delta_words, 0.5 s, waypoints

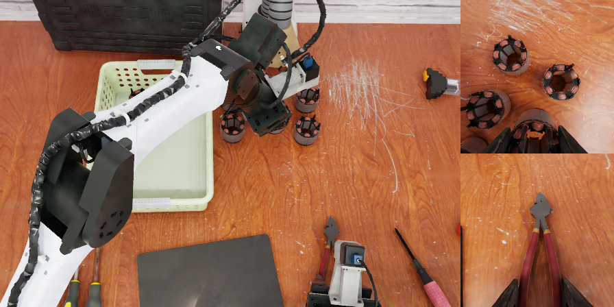R 175 707 147, 6 68 73, 100 1 -9, 41. L 96 670 447, 46 86 23, 41 2 -91, 48. Camera 732, 1 88 48, 100 -2 0

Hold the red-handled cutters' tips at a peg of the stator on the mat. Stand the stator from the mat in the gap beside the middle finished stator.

R right 9 down 19 near 4 tipnear 2 tipright 2 open 21 L left 8 down 53 near 11 tipnear 5 tipleft 3 open 13
